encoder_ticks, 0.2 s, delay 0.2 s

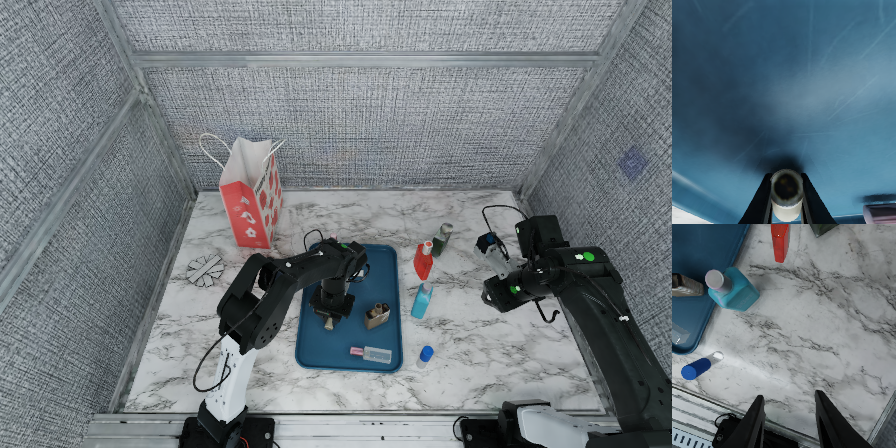R joints 4 69 72 -75 -7 -20, 238 -267 215, 30 14 -94, 42 -91 0, 36. L joints -38 122 85 -65 4 -19, 263 84 18, -20 7 -98, -32 -95 0, 21. Camera -119 58 896, 63 1 -78, 1 -100 -1
2092,2830,2863,1197,1969,1818,36,1620,3430,3017,1303,2094,1832,21

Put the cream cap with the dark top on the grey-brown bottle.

2092,2830,2863,1197,1969,1818,37,1619,3405,3049,1249,2089,1832,0
